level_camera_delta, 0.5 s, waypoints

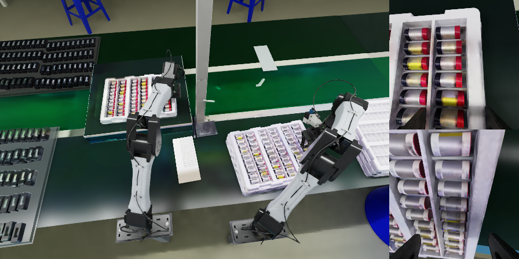R 484 793 392, -9 99 -11, 98 11 19, 80. L -132 795 676, -16 81 56, 99 11 12, 67. Camera 897, 0 86 51, 100 0 0

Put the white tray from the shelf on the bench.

R487448496508500501501 L496471505505500505459
